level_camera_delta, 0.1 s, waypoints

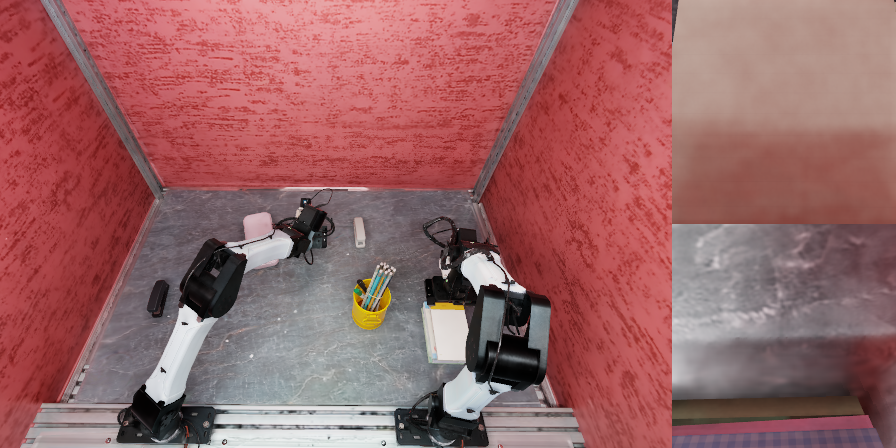R 307 822 396, 4 100 4, 100 -4 -3, 88. L -84 858 650, 0 72 69, 100 1 -1, 86. Camera 882, 1 78 63, 100 -1 0

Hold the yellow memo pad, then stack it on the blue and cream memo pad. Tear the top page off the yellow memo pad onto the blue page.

R491497511505498505459 L499500500501500499496
